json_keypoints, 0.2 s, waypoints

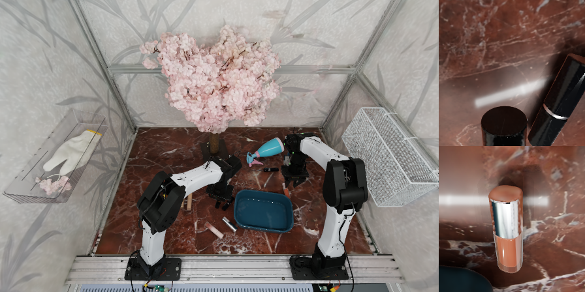R 317 -258 79, -25 0 -97, 0 -100 0, 31. L 260 60 63, -1 1 -100, -34 -94 0, 19. Camera -117 60 889, 63 0 -77, 0 -100 0
{"right": {"points": [347.7, -258.1, 195.5, 317.4, -232.1, 79.5, 317.2, -283.4, 79.4]}, "left": {"points": [261.2, 59.0, 182.6, 253.7, 41.5, 62.5, 266.9, 78.2, 62.6]}}

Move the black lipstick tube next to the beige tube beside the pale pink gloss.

{"right": {"points": [347.6, -258.1, 195.7, 317.5, -232.4, 79.7, 317.4, -283.1, 79.5]}, "left": {"points": [254.4, 66.6, 189.6, 247.9, 50.9, 69.5, 258.8, 84.0, 69.6]}}
